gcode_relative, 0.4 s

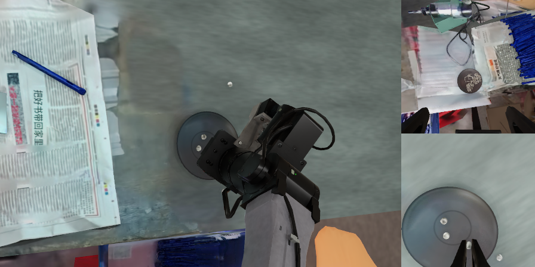R 438 -467 31, 24 -12 -96, -42 -91 1, 8. L 276 295 309, 45 0 -90, 0 -100 0, 92. Camera 333 -144 715, 19 -38 -91, 10 -91 40

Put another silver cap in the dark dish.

T1 G91 G1 X-0.2 Y-0.8 Z7.7 A-0.2 B-0.6 C0.3 S25.9
